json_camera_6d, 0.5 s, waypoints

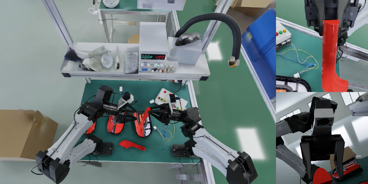R 62 92 723, -98 -18 -10, 2 -58 82, 18. L -19 114 748, 92 27 28, 7 60 -80, 55. Camera 971, 1 -50 -86
{"right": {"position": [0.062, 0.092, 0.723], "rotation": [0.205, -0.796, -0.569, 0.019, -0.578, 0.816], "gripper": 0.018}, "left": {"position": [-0.019, 0.114, 0.748], "rotation": [0.378, -0.757, -0.532, 0.068, 0.596, -0.800], "gripper": 0.055}}

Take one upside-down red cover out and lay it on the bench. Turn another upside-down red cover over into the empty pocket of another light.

{"right": {"position": [0.062, 0.095, 0.730], "rotation": [0.200, -0.801, -0.564, 0.025, -0.572, 0.820], "gripper": 0.013}, "left": {"position": [-0.006, 0.114, 0.744], "rotation": [0.333, -0.764, -0.553, 0.056, 0.601, -0.797], "gripper": 0.055}}
